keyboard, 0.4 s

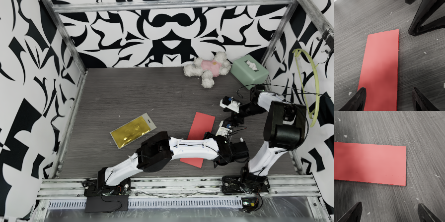R 267 863 514, -68 72 15, 25 3 97, 72. L 190 857 400, 0 64 77, 91 32 -27, 59. Camera 944, -2 84 54, 100 3 0

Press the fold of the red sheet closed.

L> r18 s2 j1 z14
